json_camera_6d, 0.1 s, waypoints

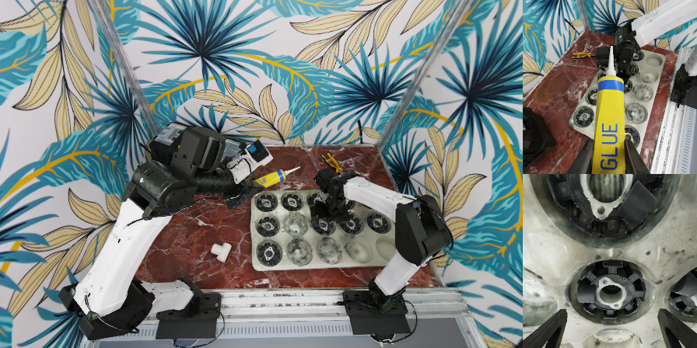R 251 183 883, -1 63 77, 100 0 1, 91. L -9 23 547, 70 6 71, 44 75 -49, 28. Camera 862, 2 -62 -79
{"right": {"position": [0.251, 0.183, 0.883], "rotation": [-0.010, -0.775, 0.632, 1.000, -0.003, 0.012], "gripper": 0.091}, "left": {"position": [-0.009, 0.023, 0.547], "rotation": [0.568, -0.659, -0.494, 0.439, 0.750, -0.495], "gripper": 0.028}}

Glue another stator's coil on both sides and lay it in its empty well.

{"right": {"position": [0.250, 0.183, 0.888], "rotation": [-0.031, -0.786, 0.617, 0.999, -0.019, 0.027], "gripper": 0.092}, "left": {"position": [-0.009, 0.024, 0.547], "rotation": [0.565, -0.659, -0.495, 0.440, 0.749, -0.495], "gripper": 0.025}}
